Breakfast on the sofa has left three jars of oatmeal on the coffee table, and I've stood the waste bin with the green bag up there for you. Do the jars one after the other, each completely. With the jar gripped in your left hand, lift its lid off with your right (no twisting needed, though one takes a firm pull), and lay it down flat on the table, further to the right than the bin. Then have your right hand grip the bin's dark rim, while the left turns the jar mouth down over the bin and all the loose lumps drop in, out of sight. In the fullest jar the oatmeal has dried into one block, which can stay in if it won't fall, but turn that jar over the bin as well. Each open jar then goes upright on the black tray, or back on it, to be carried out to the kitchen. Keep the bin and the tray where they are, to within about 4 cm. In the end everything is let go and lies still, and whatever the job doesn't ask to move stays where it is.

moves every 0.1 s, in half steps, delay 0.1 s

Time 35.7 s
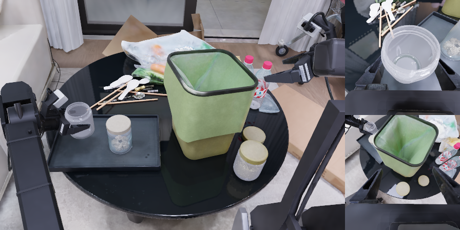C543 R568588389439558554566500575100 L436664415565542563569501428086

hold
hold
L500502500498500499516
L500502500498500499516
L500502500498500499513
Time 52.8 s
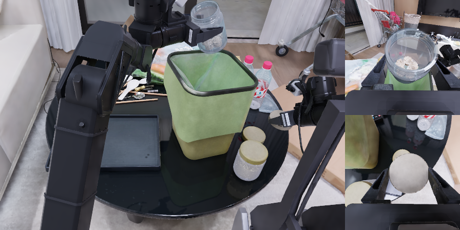C543 R596646409479573565595500531075 L530573414583499555555499417075

R516544563496524499490 L498500543508492492490
R516544563496524499490 L499502539506492493490
R516544563498524499490 L498502537506492493490
R516544563498524499490 L499498533506492493490
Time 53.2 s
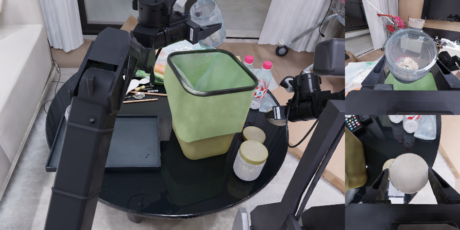C543 R599653422491574566599500514075 L531574422581493559559499419075

R518546563496524499490 L498498531505494495490
R516550561496522499490 L499498527505496495490
R514554556498522499490 L500498523505494495490
R512560541498516499490 L499500520505494495490
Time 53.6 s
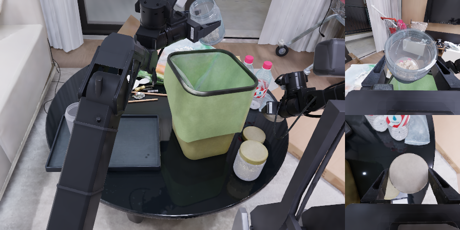C543 R603661433502575566600500497075 L531575427579489561561500421075

R507560527498510499490 L500498516503496497490
R507552519498508499490 L500496515
R506530510 L500494508
R503522505 L499494504
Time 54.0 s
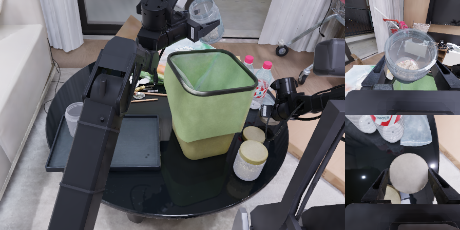C543 R603671437505576564600500492075 L531575430578488562562500422075

R503522503 L498496501
R503520505 L498496501
R503522503 L498496501
R503520503500502500490 L498496501
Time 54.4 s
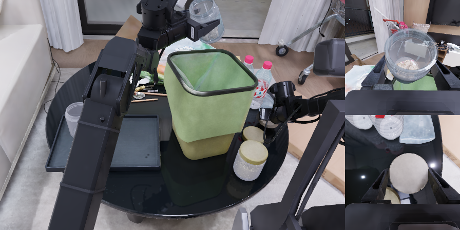C543 R603675437506577564600500491075 L531575430578488562562500422075

R503516503 L498496501
R503514503
R503514503
R503510503
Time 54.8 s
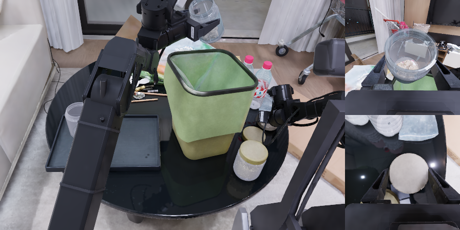C543 R604678437506577564600500491075 L531575430577488562563500422075

R503504503
R501500502
hold
hold
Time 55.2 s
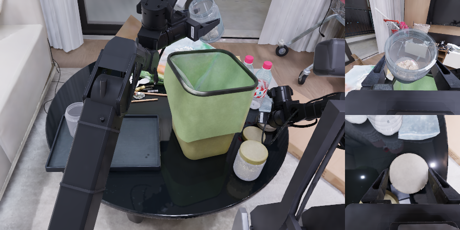C543 R604678438506577564600500491075 L531575430577487562563500422075

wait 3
R502500501500502500520
R502500501500502500520
R500500500498500499515
hold
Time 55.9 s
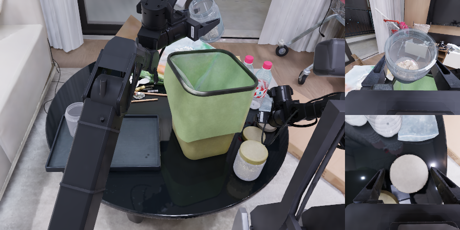C543 R604678438506576564599500490093 L531575430577487562563500422075

hold
hold
hold
R501492498
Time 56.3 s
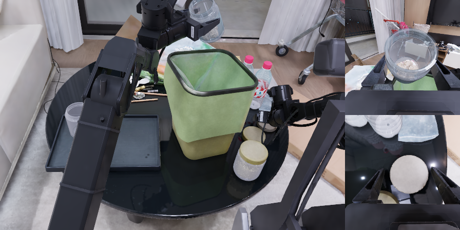C543 R604678438507576564599500490093 L531575430577487562563500422075

R500484500
R498466499
R498446499
R493414496504496499464
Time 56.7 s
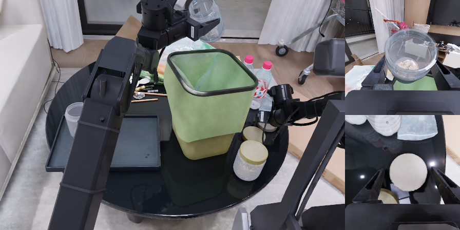C543 R604675437507577563599499490093 L531575430577487562563500422075

R489392489506496500464
R483376481506494502477
R476368475506490502495
R476366473504490501500
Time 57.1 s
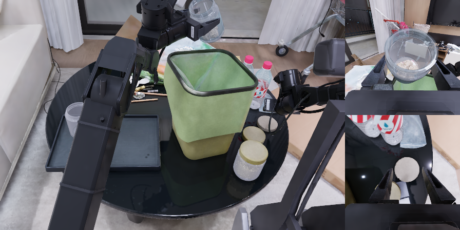C543 R602655434505576565600499493058 L531575430577487562563500422075

R477368471504490501500
R477370471506490502500
R477370471506490502500
R475370470506490502500
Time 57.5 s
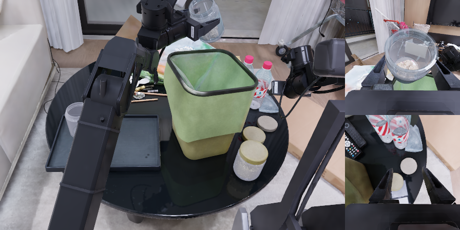C543 R599633427502576565600499499058 L531575430577487562563500422075

R471368471508490502500
R460370470508486502500
R455374469508484502500
R445394472508482502500
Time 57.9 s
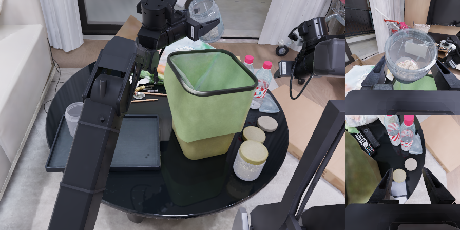C543 R593611422496574567600499507058 L531575430577487562563500422075

R437410474510482503500
R430440476508480502500
R429462480508480502500
R455486490504488501500
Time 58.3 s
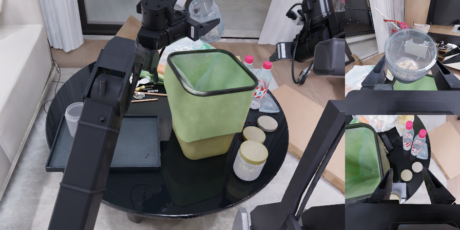C543 R581597417487570570598500519058 L531575430577487562563500422075

R458502493502490501500
R456508494502488501500
R453508491502488501500
R467506493502492501500
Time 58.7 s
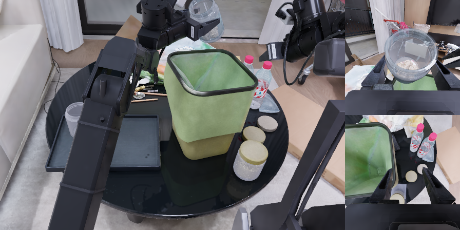C543 R574598416482569570597500525058 L531575430577487562563500422075

R474508497502494501500
R478510498502494501500
R476510496500494500500
R479510494500494500500
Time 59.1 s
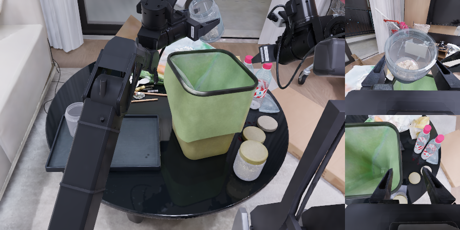C543 R570599416480569570596500528058 L531575430577487562563500422075

R480506497500494500500
R482506497
R482506499502496501500
R482508497
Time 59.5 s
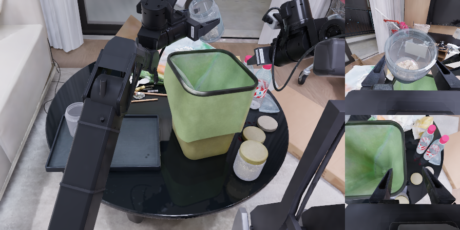C543 R567601416478568570595500530058 L531575430577487562563500422075

R488506497
R495500496
hold
hold
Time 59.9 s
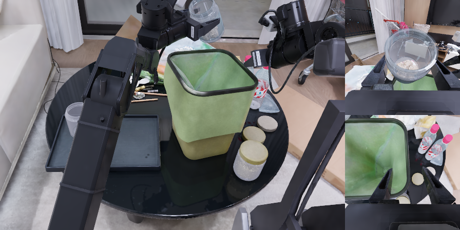C543 R566602415478569569595500531058 L531575430577487562563500422075

R496496499
R496496499
R498496499
hold
hold
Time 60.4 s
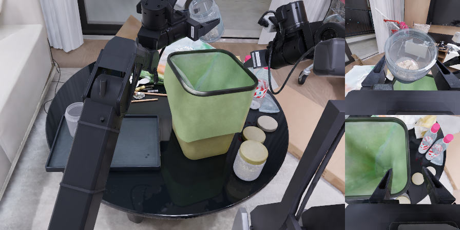C543 R565602415477568570595500531058 L531575430577487562563500422075

hold
hold
R499516504500498500500
R498532506
R499538504
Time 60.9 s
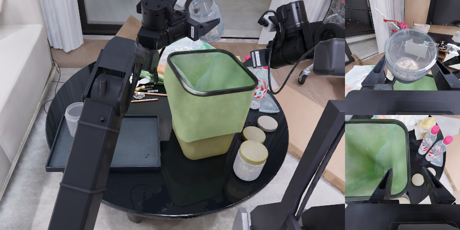C543 R565603416477567570595499532058 L531575430577487562563500422075

R501534502
R501520502
R503518503498500499482
R501516504500500500482
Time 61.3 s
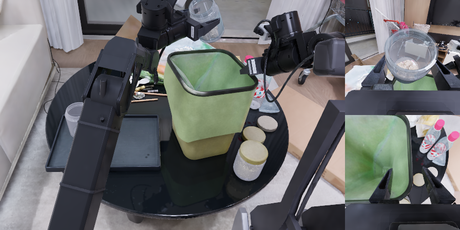C543 R564608416477568569595499532050 L531575430577487562563500422075

R503518505499500502490
R501520502
R503520503
R501516502
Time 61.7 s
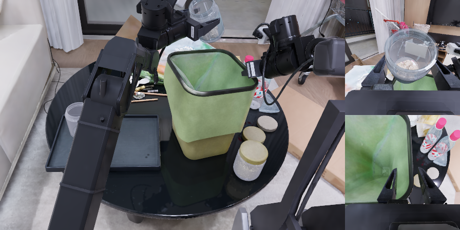C543 R564611417476568570595500532041 L531575430577487562563500422075

R504510501498500499460
R502504501498500499460
R502504501500500500474
R501504502500500500494
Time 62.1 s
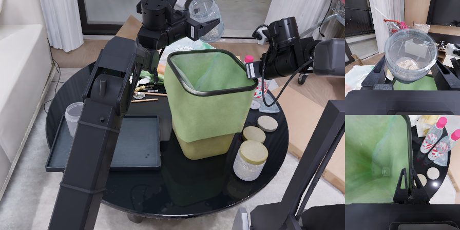C543 R564611417476568570595500532007 L531575430577487562563500422075

R502504501498500499494
R502504501498500499494
R502504501 L500500500528494520490
R502504501 L500500500553490542490
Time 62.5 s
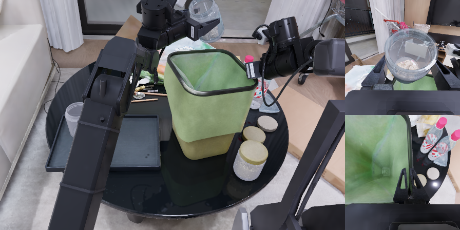C543 R564611417476568570595500532007 L530574430577487562564510423075

L500502500566488554490
L502504499575488560490
L502504501578486563490
L502504501577486565490
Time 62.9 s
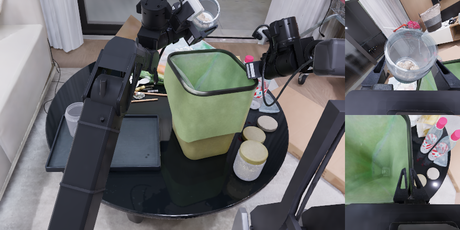C543 R564611417476568570595500533007 L530574430577486562551572453075

L502506501575486565490
L502504499576486563490
L501502498578486563490
L502504499578486563490
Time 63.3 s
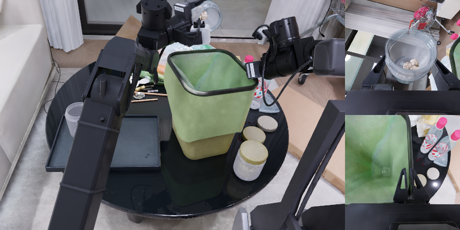C543 R564611417476568570595500533007 L530574430577487563509599510075

L502504501578486563490
L502502501577486565490
L502502499577486565490
L502502501576486563490
